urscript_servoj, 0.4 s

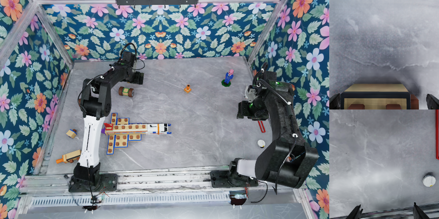R joints -16 72 66 -73 -2 -5, 227 -361 172, 14 -2 -99, -17 -99 0, 61. L joints -14 141 115 -33 -1 -3, 576 165 23, 48 -9 -87, -20 -98 0, 96. Camera -148 10 877, 51 -2 -86, -3 -100 1
servoj([-0.2793, 1.2653, 1.1490, -1.2816, -0.0387, -0.0890]) # right
rq_move(92) # right
servoj([-0.2500, 2.4651, 2.0040, -0.5717, -0.0228, -0.0473]) # left
rq_move(1) # left

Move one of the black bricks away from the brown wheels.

servoj([-0.2500, 2.4657, 2.0041, -0.5716, -0.0257, -0.0473]) # left
rq_move(112) # left
